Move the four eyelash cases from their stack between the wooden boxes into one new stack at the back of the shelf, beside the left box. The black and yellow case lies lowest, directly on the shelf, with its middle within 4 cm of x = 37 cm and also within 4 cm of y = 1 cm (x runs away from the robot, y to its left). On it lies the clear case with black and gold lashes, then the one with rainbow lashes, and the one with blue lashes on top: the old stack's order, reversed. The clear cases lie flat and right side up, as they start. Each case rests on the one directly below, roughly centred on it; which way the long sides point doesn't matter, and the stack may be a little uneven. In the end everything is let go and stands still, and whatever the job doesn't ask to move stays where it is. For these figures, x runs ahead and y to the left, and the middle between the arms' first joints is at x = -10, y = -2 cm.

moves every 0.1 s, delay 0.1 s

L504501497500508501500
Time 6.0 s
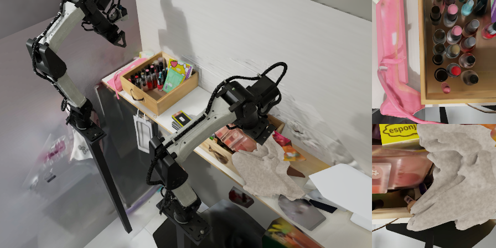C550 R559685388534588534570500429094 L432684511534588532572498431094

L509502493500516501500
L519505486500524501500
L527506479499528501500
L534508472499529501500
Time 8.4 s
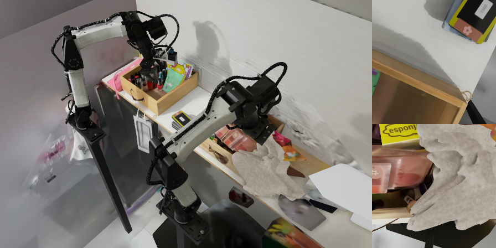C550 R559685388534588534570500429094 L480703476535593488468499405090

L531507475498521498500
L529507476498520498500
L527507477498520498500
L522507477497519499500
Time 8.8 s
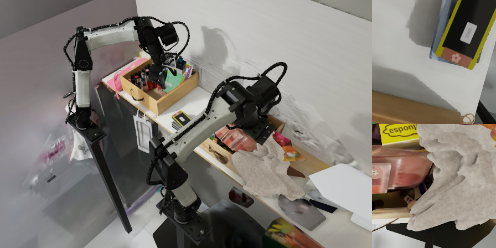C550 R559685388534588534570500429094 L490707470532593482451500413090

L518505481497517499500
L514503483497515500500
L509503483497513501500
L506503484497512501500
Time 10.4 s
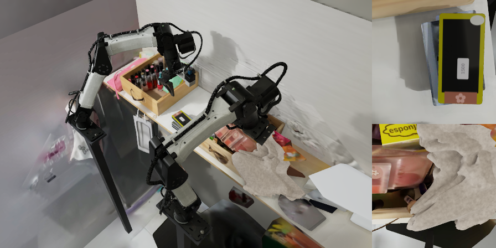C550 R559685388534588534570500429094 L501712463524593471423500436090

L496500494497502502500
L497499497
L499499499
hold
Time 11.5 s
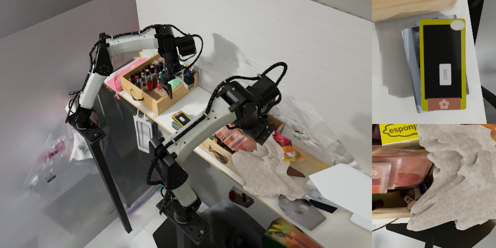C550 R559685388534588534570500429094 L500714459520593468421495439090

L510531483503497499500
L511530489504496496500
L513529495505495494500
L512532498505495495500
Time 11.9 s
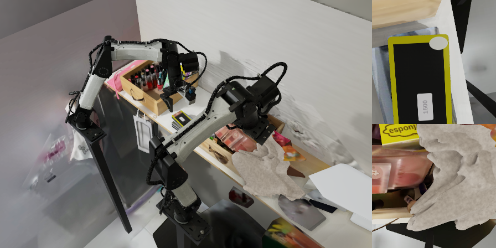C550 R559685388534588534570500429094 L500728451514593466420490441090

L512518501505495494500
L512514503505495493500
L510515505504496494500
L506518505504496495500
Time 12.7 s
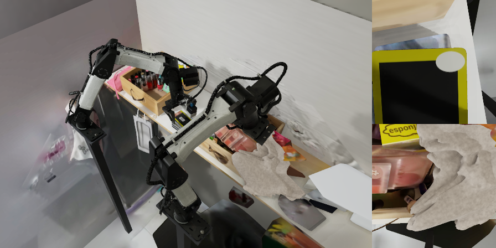C550 R559685388534588534570500429094 L502741450516593468421493440090

L503510505503497498500
L502511505503497498500
L502512505503497498500
L501512504503497499500
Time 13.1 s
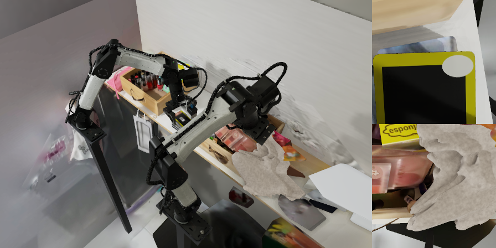C550 R559685388534588534570500429094 L503743450518593468421495439090

L501509504503497499500
L502506505503497499500
L500507505503497499500
L500507505503497500500
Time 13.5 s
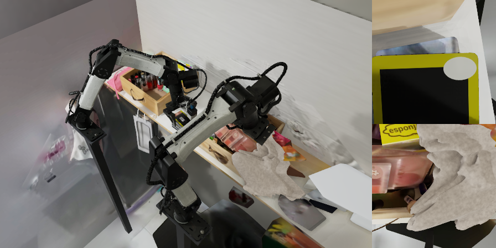C550 R559685388534588534570500429094 L503744450519593469420495440090

L500506505503497500500
L501503504502497499500
L501502503
hold
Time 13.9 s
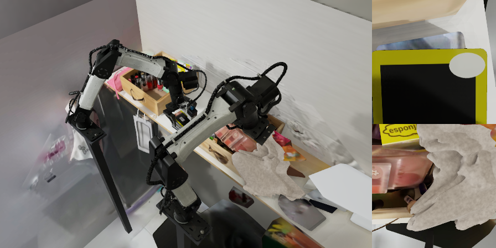C550 R559685388534588534570500429094 L503746450519594470422496438090

L501497501
L501496500
L500496500
L500496500
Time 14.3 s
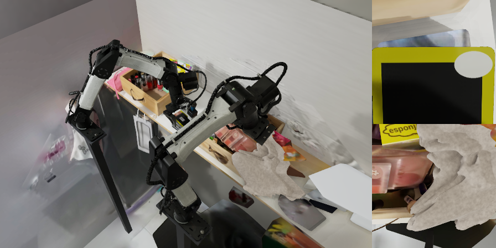C550 R559685388534588534570500429094 L503747451519594471422497437090

L499496500
L499496500
L500496500
L500496500
L500496500
L500496500
L500496500
L500497500
L500498500
hold
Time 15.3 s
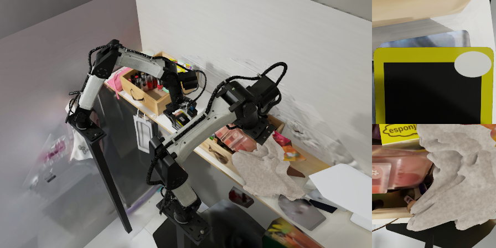C550 R559685388534588534570500429094 L503746451520594471422497437090

hold
L500500500500500500460
L500500500500500500460
L500500500500500500476
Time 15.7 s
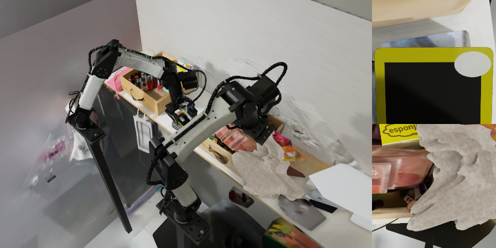C550 R559685388534588534570500429094 L503746451520594471422498437063

L500500500500500501490
L499500500500500501490
L499500500500500501491
L500496500
L500492500
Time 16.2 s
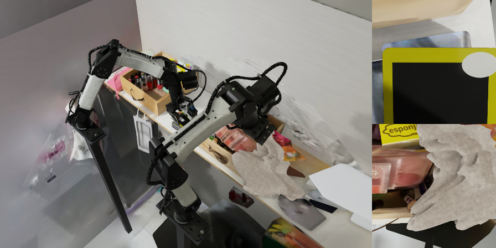C550 R559685388534588534570500429094 L503746451520594471422498437056

L501482503
L504472506
L509473519500495499490
L511479531500491500490
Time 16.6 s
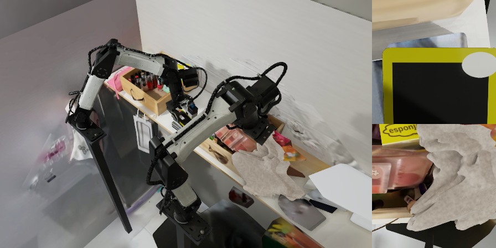C550 R559685388534588534570500429094 L504741451520594471422498437056

L507490532500490501490
L508501537500486503490
L510511537499484504490
L512515536499484505490
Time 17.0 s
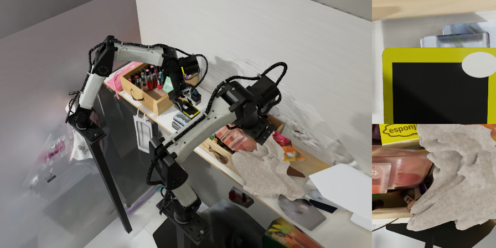C550 R559685388534588534570500429094 L508734462527593474430501429056

L514521541499482505490
L513524541499482505490
L512524538500483505490
L510520528500487504490
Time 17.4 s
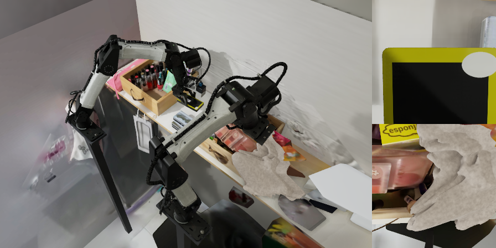C550 R559685388534588534570500429094 L511735472530593477441499419056

L509519523500489504490
L509519521500490503490
L509519522500490503490
L507521522500491504490
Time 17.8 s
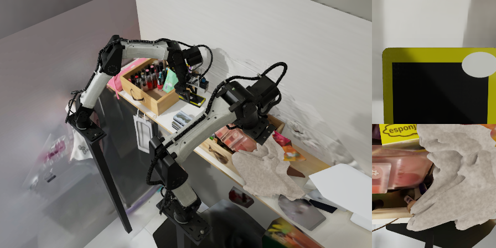C550 R559685388534588534570500429094 L513736477531593480449499414056

L507520520500492504490
L506519516500493504490
L505519514500495504490
L504520514500496504490
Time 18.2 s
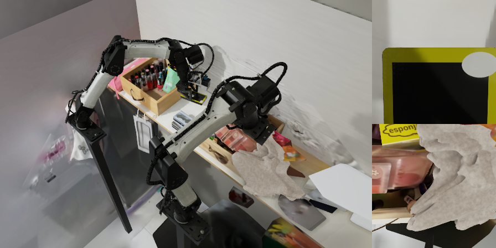C550 R559685388534588534570500429094 L515737481533593482453499411056

L504520516500496504490
L503520516500496504490
L502520513500497504490
L501519509500497504490
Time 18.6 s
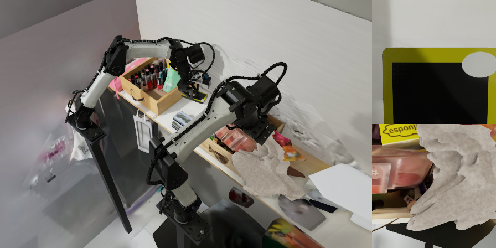C550 R559685388534588534570500429094 L516737484533593483455499411056

L501518507500498504490
L501518507500498504490
L501518507500498504490
L500517506500498503490
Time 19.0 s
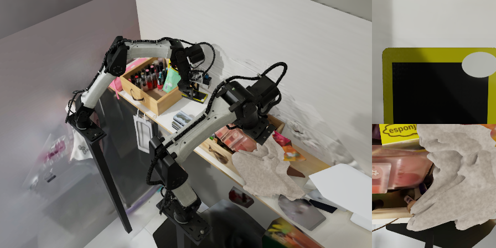C550 R559685388534588534570500429094 L516739484532593483455499411056

L499511505
L500503503
hold
hold
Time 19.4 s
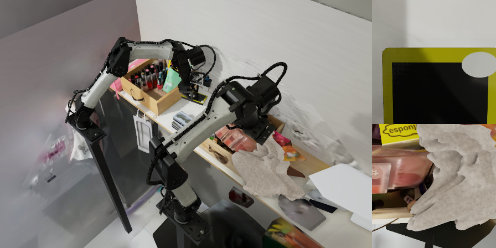C550 R559685388534588534570500429094 L515742486530594483457498410056

hold
L506504499
L513508498
L517520498
L517530497
L513532496
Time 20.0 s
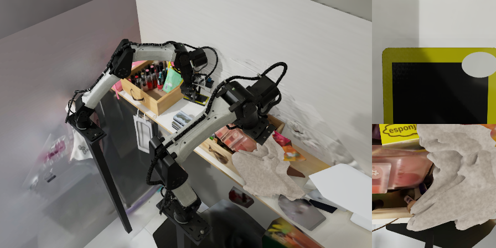C550 R559685388534588534570500429094 L518746487529594483458497409056

L513529498
L510521496501501497490
L508518495
L506513495
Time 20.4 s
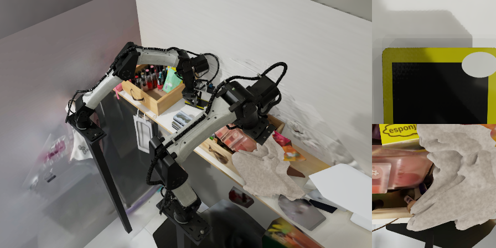C550 R559685388534588534570500429094 L519754487529594483459496409056

L506509495
L504506494
L503506494
L503506493
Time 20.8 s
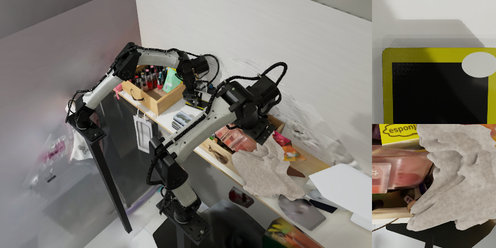C550 R559685388534588534570500429094 L520756488530594484459497409056

L502506493
L502505494500502500524
L501504496500501500524
L501502498500501500517
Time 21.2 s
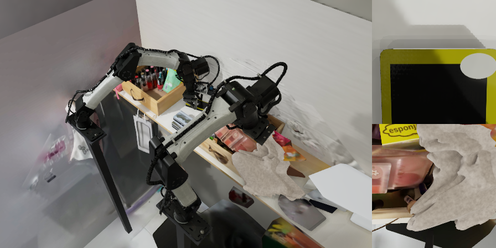C550 R559685388534588534570500429094 L521757486530594484458497409071

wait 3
L500494500
L500488500
L500473500
L500458500
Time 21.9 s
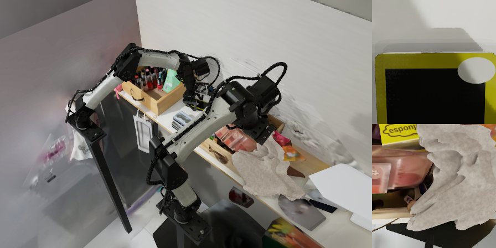C550 R559685388534588534570500429094 L521757486530594483458497409079

L497443497500503499500
L491436492500506501500
L476439477499513503507
L466443464499520503507
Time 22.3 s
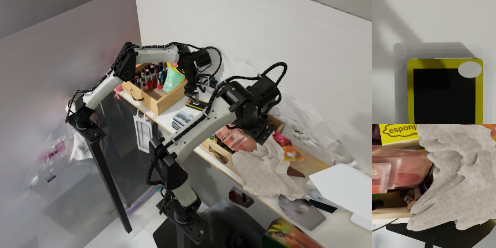C550 R559685388534588534570500429094 L523740486533593484455501411083

L458456456498523504506
L458452455498524501500
L464450460498522498500
L469453466498519496500
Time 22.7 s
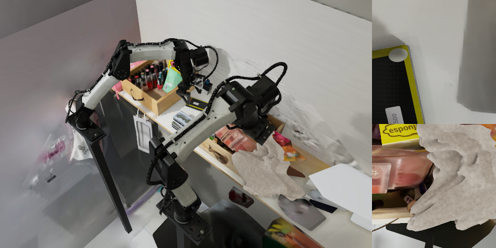C550 R559685388534588534570500429094 L514736476523595479440496420088

L472460471498517497500
L474466474498514497500
L477469477498512498500
L479470480498511498500
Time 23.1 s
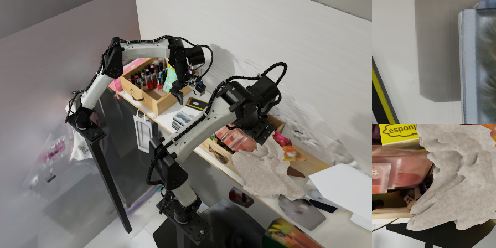C550 R559685388534588534570500429094 L509730469520595475429497429088

L483470484498509497500
L483471485497507497500
L483472486497505497500
L483472485497504497500
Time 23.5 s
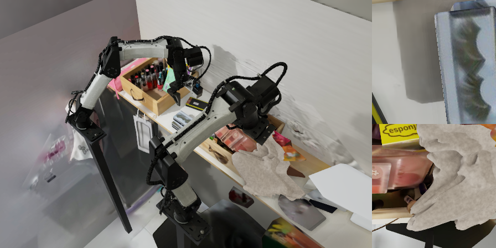C550 R559685388534588534570500429094 L507729466518595474425497434088

L484471485498504497500
L485471485498504496500
L487472488498503496500
L488474491498503496500
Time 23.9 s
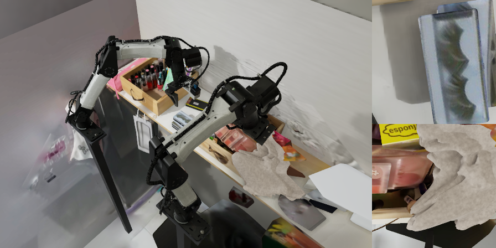C550 R559685388534588534570500429094 L504727463517595474424496435088

L491474493498502496500
L491476494498502496500
L492476494498502496500
L492476494498502496500
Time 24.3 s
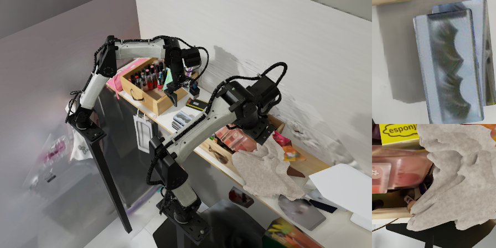C550 R559685388534588534570500429094 L504727462517595473424496436088

L493477494498502496500
L493484495
L495493497
L497502499
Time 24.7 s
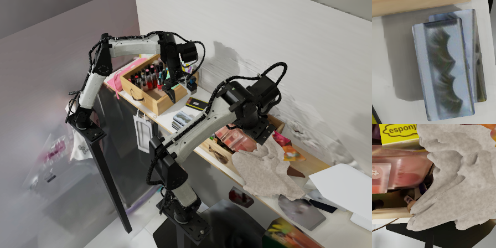C550 R559685388534588534570500429094 L502720461522593472423499437088

L499505500
L500505501
L501505501
L501505501
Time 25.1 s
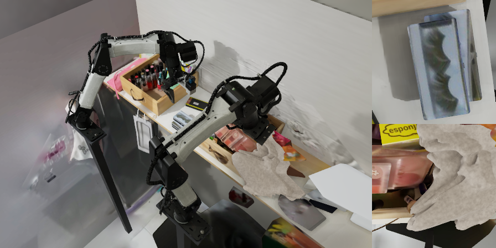C550 R559685388534588534570500429094 L502720461521593471422498437088

L501505501
L501504501
L501504501
L501503501
L501504501
L501503501
L501503501
L501503501
L501503501
L501503501
L501502500
L501501500
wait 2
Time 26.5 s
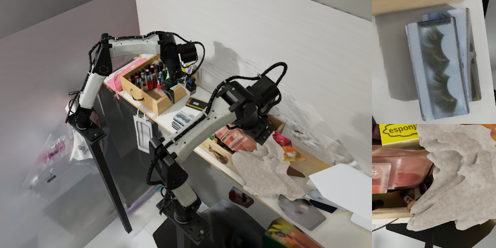C550 R559685388534588534570500429094 L501721461520594471422497437088

hold
L503505498500498500500
L505510495500497500500
L508522489500494500500
L513531484501490499500
L513523487501491498500
L516521492502490495500
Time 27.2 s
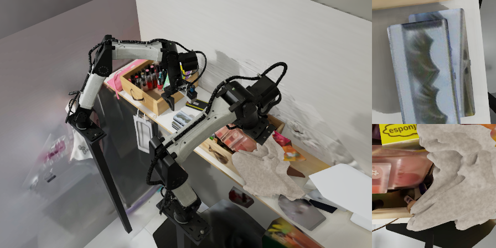C550 R559685388534588534570500429094 L501730457516594470425492435088

L518520498503488493500
L514525499503488495500
L514513500503490494500
L516506500503494493500
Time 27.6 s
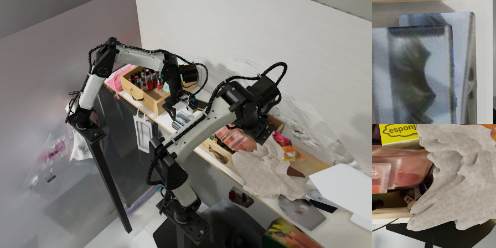C550 R559685388534588534570500429094 L501741454517595472430491429088

L515506502502496493500
L511508503502497495500
L508509502502497496500
L508508502502497496500
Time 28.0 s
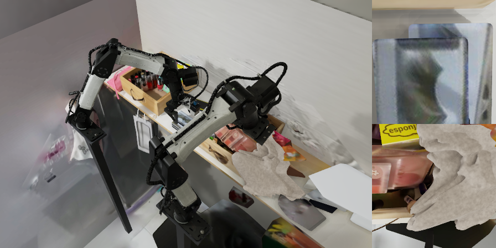C550 R559685388534588534570500429094 L504744454521594473432494427088

L507508502502497497500
L507506502502498497500
L507507502502498497500
L506508501502498498500
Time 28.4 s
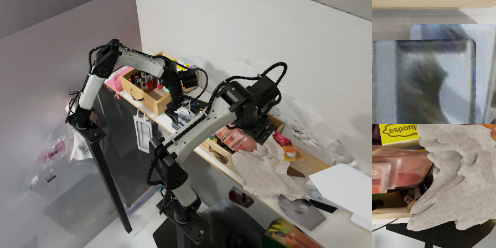C550 R559685388534588534570500429094 L504747454522594473432495426088

L505508501502498499500
L506505502502498498500
L505502501502498498500
L505500501502498498500
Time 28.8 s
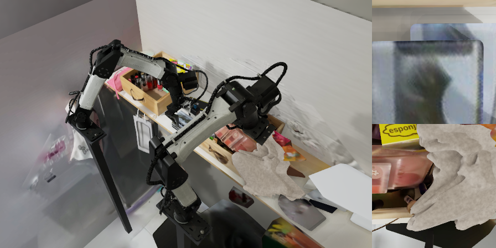C550 R559685388534588534570500429094 L504749454522594473432495426088

L505499501502498498500
L504499501502498498500
L504499501
L503499501
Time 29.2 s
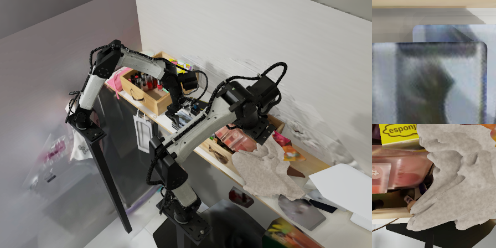C550 R559685388534588534570500429094 L505750454523594474433496426088

L503497501
L502497501
L501498501
L501497500
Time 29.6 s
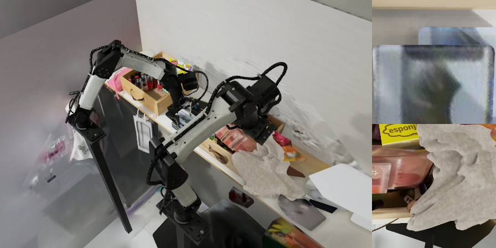C550 R559685388534588534570500429094 L505750454524594475434497425088

L500498500
L500498500
L500498500
L500498500
L500498500
L500498500
L500498500
L500498500
L500498500
L500498500
L500498500
L500498500
L500498500
hold
L500498500500501500460
L500498500500501500460
L500498500500500500477
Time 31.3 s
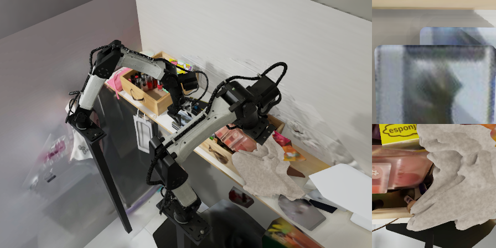C550 R559685388534588534570500429094 L505750454524594475434497425064

L500498500500500500488
L500498500500500500488
L500498500500500500488
L500493500
L501488500
L503477505
